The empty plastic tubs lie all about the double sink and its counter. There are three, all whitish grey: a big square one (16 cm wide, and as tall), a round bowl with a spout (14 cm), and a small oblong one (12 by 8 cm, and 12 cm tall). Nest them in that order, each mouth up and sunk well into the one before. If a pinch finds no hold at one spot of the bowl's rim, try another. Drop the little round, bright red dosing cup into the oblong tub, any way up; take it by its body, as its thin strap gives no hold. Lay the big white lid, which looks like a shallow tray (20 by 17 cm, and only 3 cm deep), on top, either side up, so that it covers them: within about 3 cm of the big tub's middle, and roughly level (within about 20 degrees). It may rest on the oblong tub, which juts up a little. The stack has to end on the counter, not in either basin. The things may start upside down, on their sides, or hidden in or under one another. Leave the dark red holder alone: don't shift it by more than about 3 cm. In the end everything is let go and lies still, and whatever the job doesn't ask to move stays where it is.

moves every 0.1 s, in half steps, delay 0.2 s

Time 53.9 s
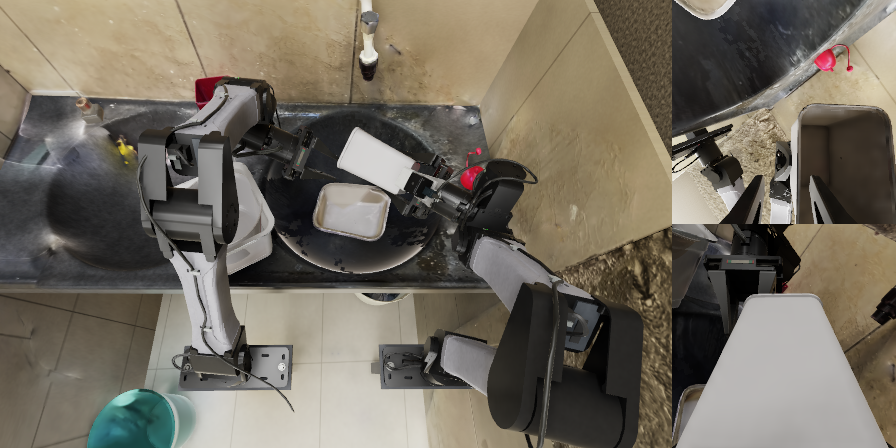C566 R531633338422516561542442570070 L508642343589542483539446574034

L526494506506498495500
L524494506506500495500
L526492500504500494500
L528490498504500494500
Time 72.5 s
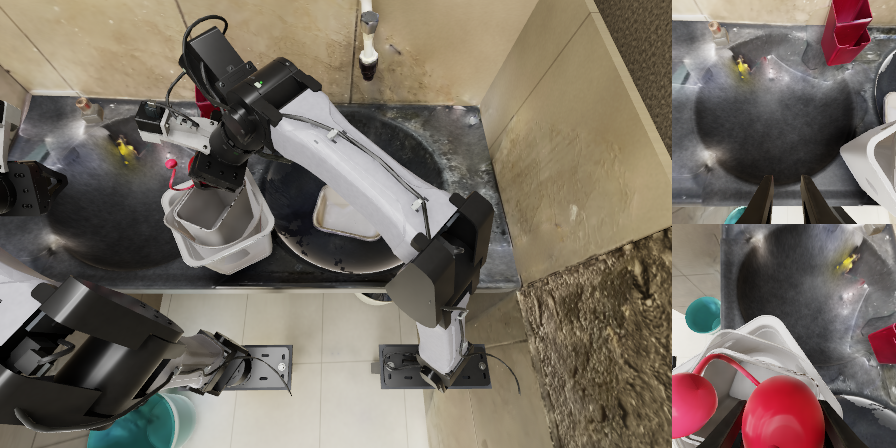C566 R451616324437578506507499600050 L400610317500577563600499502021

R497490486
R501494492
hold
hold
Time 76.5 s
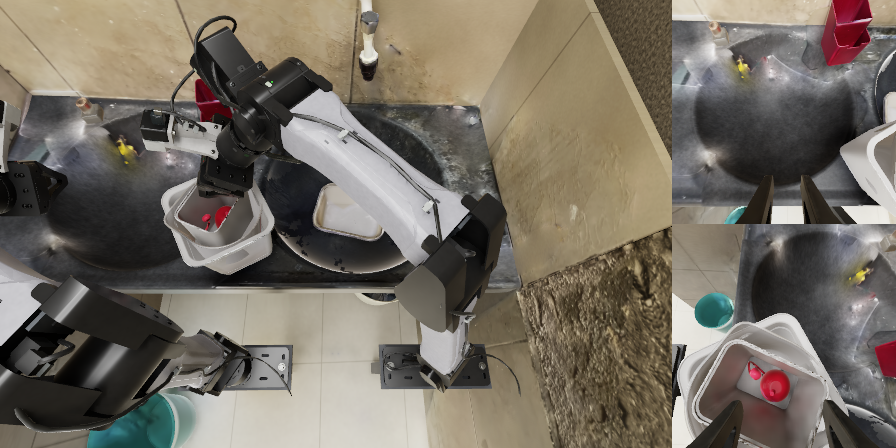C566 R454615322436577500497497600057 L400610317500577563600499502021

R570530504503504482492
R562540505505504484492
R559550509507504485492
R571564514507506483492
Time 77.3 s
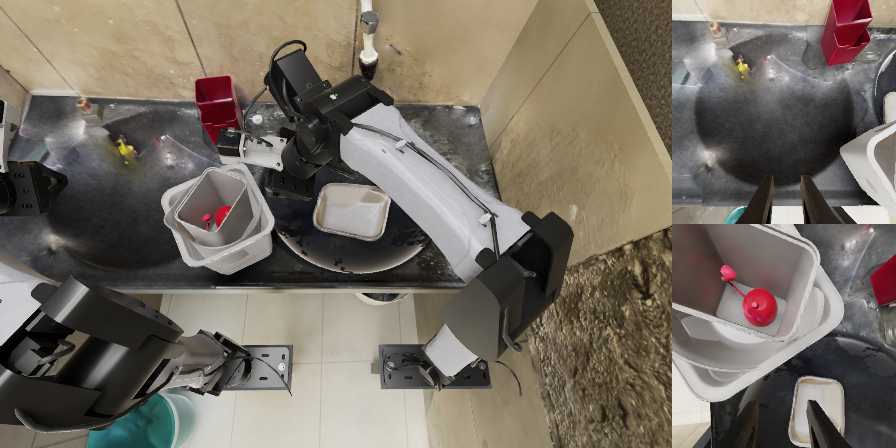C566 R478626324449586509505493600035 L400610317500577563600499502021

R536544521511502493500
R532546523513502493500
R532552523515502493500
R547568520515504491500
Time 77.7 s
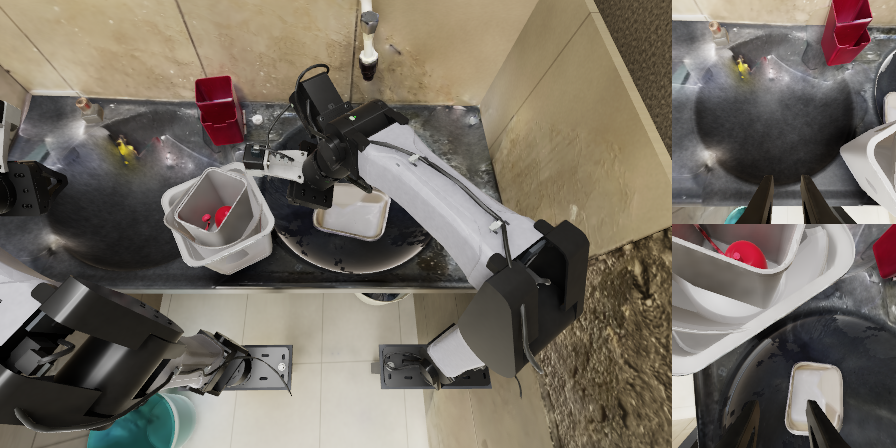C566 R486634325453587513508490599035 L400610317500577563600499502021

R535550519513504493500
R530548523514504495500
R528552524514504495500
R538570521515504493500
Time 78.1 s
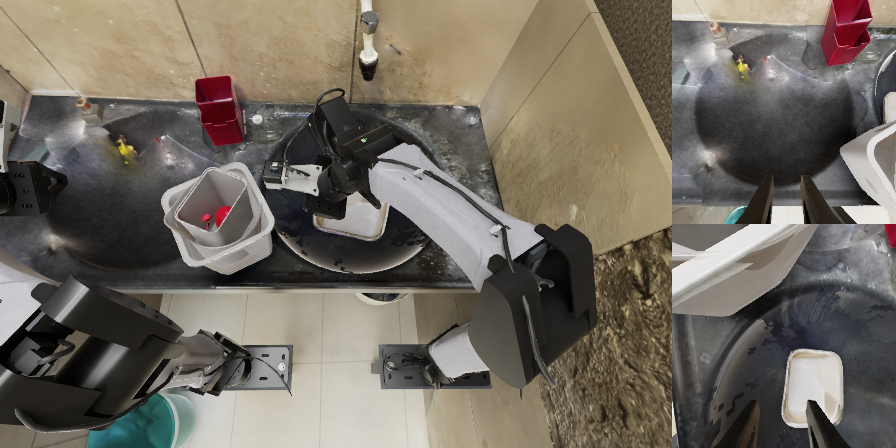C566 R493644326457589517510486599035 L400610317500577563600499502021

R528552520513504493500
R526552520513504493500
R524554524516504495500
R534572521515506493500
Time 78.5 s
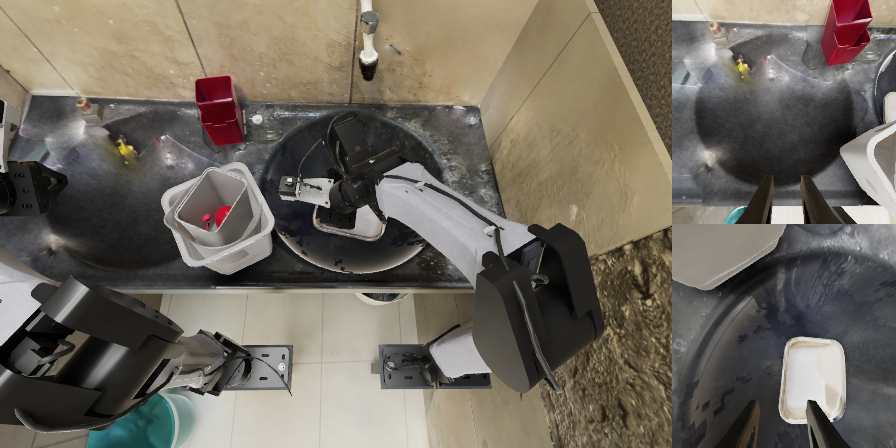C566 R498654327461589521512482598035 L400610317500577563600499502021

R527554518513504493500
R522554524515504493500
R522562526515504493500
R535586519513506491500
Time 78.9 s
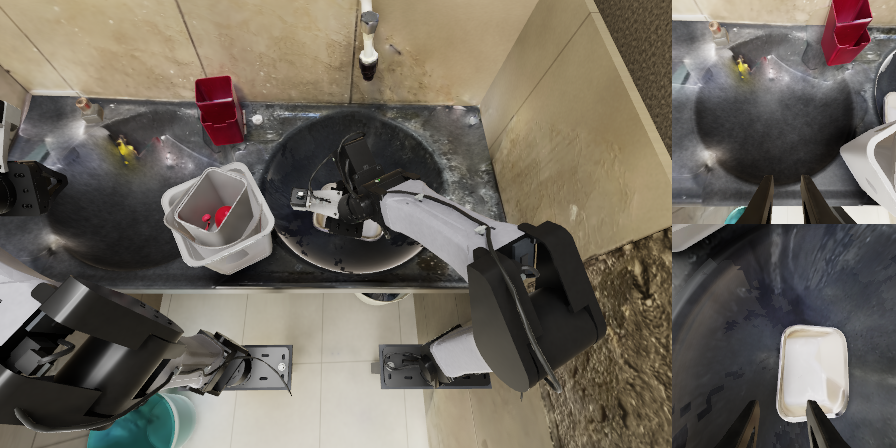C566 R503663327464590526514478597035 L400610317500577563600499502021

R527572516507504491500
R525576516509504491500
R522576520511504491500
R529590514511506489500
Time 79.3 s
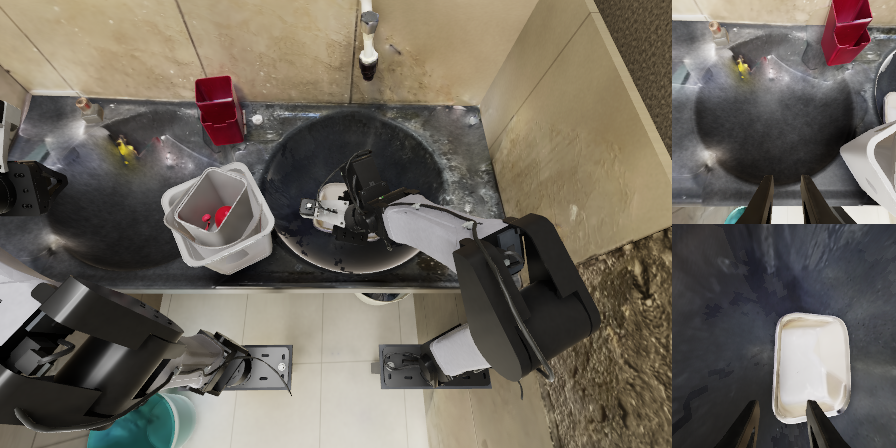C566 R508672328467589532516471595035 L400610317500577563600499502021

R525578512507506489500
R521564516509506491500
R516552519511506493500
R519554514509504493500
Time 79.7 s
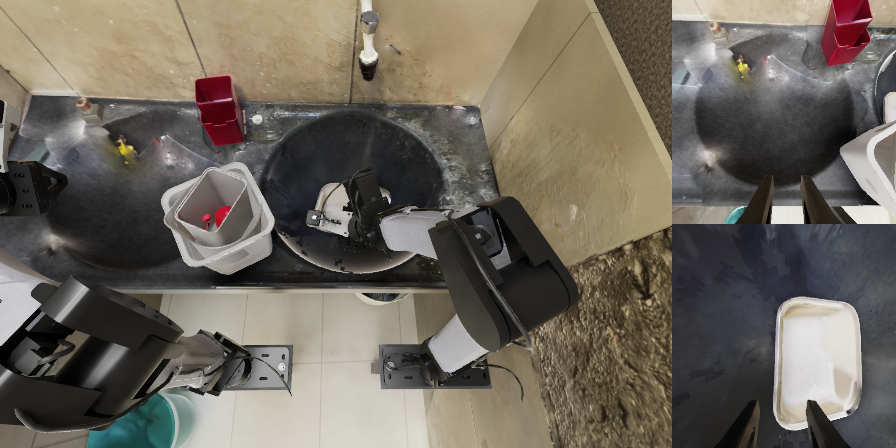C566 R511683329471589536517468593035 L400610317500577563600499502021

R517554507505504492500
R515546507505504492500
R514540505502504494500
R514538503502502494500
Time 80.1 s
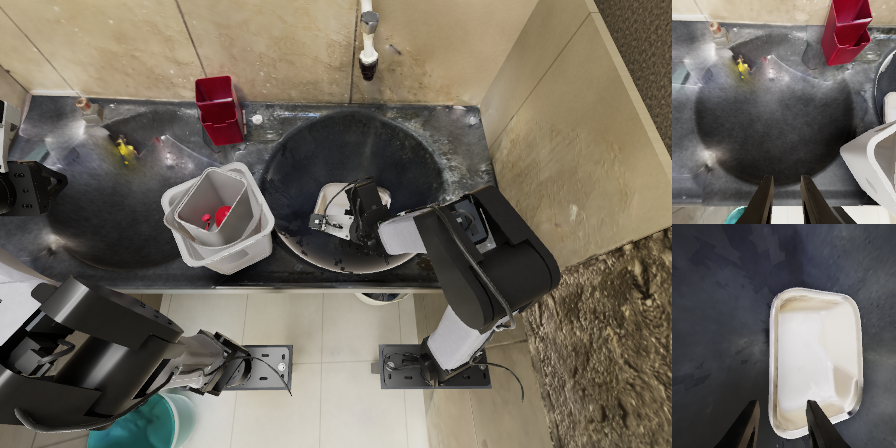C566 R513689330474588541518463591035 L400610317500577563600499502021

R514540499500502494500
R516542497499502492500
R514542495499502492500
R514534497498502494500
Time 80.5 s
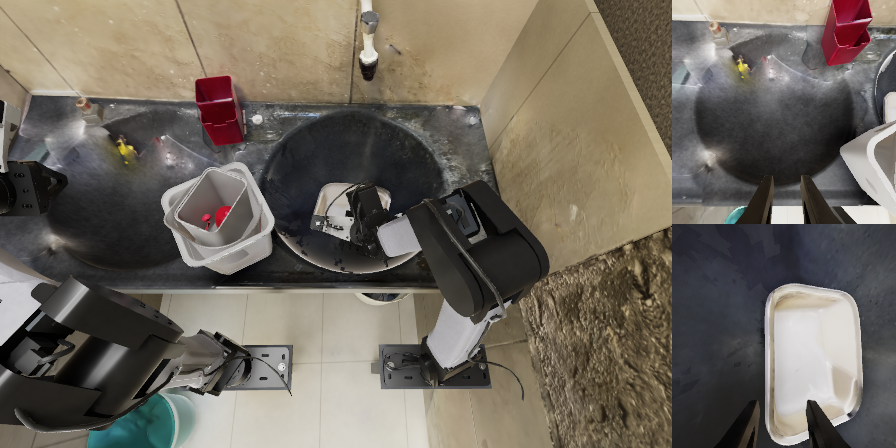C566 R514691331474586543519461590035 L400610317500577563600499502021

R512530495497502494500
R510526495497502494500
R511526493497502494500
R511526491495502494500
